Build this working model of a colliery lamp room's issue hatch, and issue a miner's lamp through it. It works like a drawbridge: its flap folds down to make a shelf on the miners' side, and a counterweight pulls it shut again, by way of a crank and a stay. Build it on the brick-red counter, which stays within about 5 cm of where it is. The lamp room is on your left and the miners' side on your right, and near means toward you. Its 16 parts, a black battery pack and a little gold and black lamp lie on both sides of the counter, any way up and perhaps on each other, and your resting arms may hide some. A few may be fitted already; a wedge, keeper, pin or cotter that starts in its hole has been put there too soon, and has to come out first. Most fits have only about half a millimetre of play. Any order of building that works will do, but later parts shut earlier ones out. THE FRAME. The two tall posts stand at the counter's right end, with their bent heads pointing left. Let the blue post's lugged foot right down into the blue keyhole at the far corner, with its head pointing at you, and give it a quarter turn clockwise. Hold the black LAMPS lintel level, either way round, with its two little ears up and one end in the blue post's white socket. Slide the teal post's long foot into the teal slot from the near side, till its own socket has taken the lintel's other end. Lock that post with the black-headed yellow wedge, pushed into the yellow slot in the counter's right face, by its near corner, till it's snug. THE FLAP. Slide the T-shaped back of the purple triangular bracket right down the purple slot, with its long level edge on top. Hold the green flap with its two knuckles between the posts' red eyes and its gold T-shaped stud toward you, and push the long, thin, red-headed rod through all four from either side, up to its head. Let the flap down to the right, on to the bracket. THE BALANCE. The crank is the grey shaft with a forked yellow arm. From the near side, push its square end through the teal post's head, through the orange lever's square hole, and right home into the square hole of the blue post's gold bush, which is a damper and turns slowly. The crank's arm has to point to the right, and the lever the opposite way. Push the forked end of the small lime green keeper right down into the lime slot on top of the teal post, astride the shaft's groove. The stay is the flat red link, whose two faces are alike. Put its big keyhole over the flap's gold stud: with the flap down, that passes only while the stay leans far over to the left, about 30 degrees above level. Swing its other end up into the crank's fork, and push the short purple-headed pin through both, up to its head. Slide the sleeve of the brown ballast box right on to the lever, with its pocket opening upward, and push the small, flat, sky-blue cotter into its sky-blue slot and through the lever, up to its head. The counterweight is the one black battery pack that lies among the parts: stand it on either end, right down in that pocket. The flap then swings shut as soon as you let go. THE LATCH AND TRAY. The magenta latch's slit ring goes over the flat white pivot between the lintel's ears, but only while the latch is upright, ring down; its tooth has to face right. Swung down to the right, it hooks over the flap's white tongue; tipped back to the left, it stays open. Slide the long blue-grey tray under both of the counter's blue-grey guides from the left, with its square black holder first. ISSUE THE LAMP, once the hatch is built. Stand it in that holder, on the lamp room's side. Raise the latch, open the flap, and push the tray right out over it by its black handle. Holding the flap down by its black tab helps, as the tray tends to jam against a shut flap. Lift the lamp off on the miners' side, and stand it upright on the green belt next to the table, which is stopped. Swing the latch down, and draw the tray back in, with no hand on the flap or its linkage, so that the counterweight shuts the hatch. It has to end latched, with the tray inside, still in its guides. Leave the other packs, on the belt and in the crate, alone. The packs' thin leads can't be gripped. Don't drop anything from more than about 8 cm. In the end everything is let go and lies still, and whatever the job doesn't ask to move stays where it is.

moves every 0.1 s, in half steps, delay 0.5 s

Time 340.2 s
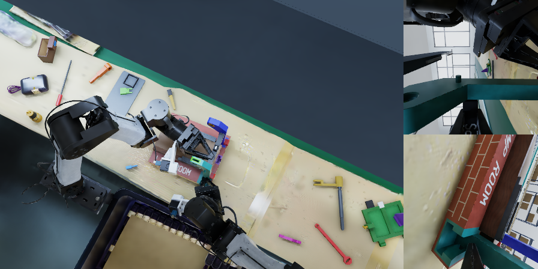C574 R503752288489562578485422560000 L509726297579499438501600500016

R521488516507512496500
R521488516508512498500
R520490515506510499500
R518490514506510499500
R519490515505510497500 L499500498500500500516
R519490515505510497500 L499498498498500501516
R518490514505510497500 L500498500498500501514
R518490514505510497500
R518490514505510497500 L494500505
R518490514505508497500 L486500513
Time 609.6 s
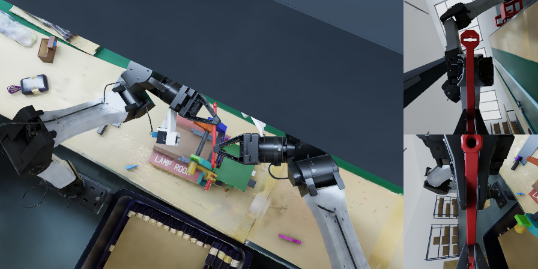C574 R508679294403522507523596517008 L511676307580491441524595519010

L500502500500500500493
L500502500500500500493
hold
hold
hold
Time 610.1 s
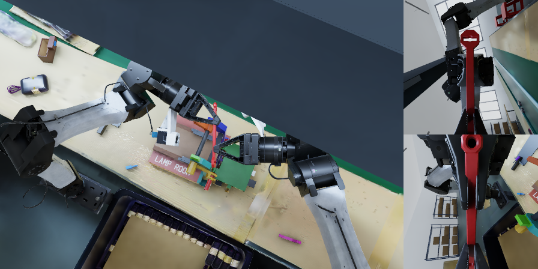C574 R508679294403522507523596518008 L511676307580491441525595518008

hold
R500500500500500500518
R502500499500500500518
R509498500500500500515
R517496498
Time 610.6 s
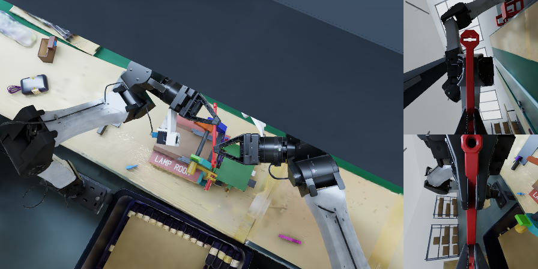C574 R508679294403522507523596517008 L511676307580491441525595519008

R525494497
R534488497
R545478496
R551470491504496503500
R535474490504494505500
R517488489500492504500
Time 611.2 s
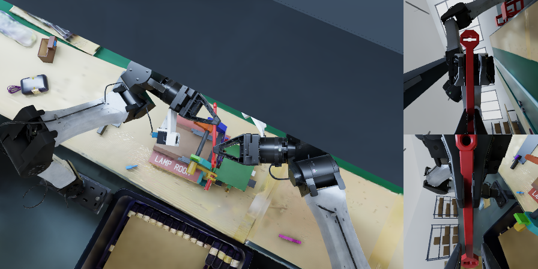C574 R510680294403523507524596515025 L511676307580491441525595519008

R501502493497492504500
R496500495498492505500
R496498500500494504500
R496498502500494504500
R496498502500496504500
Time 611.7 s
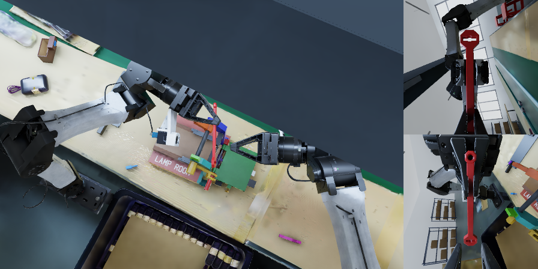C574 R519677294404525510526595517025 L511676307580491441525595519008

hold
hold
hold
hold
R499504503
